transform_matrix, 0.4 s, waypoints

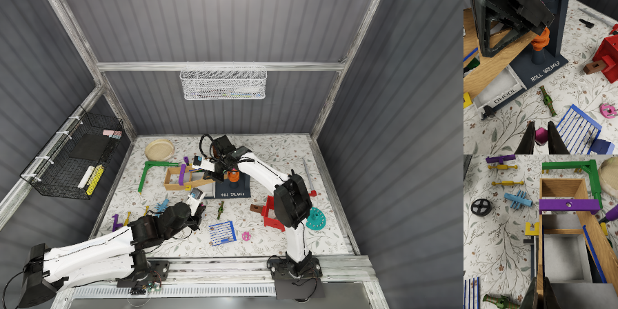R 334 62 173, 1 70 -71, 100 -1 0, 5. L 193 65 174, 66 -48 -58, -60 -80 -1, 12. Camera -119 -55 894, 63 0 -78, -1 -100 -1
right matrix: 0.004 1.000 0.006 0.334 0.709 -0.007 0.705 0.062 0.705 0.001 -0.709 0.173; gripper: 0.005
left matrix: 0.460 -0.596 0.658 0.193 -0.347 -0.803 -0.484 0.065 0.817 -0.005 -0.576 0.174; gripper: 0.012

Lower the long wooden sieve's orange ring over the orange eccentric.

right matrix: 0.009 1.000 0.001 0.334 0.709 -0.007 0.705 0.060 0.705 -0.006 -0.709 0.175; gripper: 0.000
left matrix: 0.458 -0.586 0.668 0.193 -0.341 -0.810 -0.477 0.065 0.821 -0.010 -0.571 0.174; gripper: 0.000
